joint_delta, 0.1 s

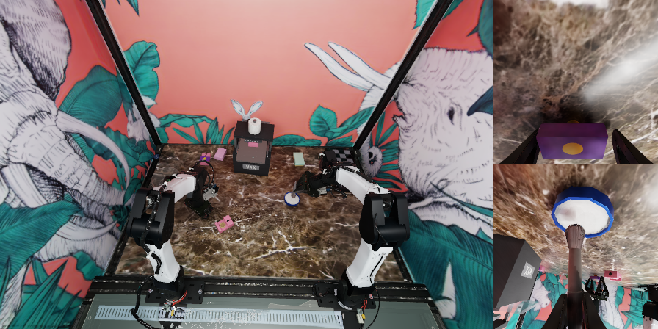R joints 6 107 80 -47 -38 98, 382 -160 106, 14 63 -76, -99 1 -17, 13. L joints -8 105 66 -53 -1 29, 304 263 18, -3 1 -100, -60 -80 1, 73. Camera -115 53 863, 64 1 -77, 2 -100 1

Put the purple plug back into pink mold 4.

R504515486515501503487 L502495504505503502501
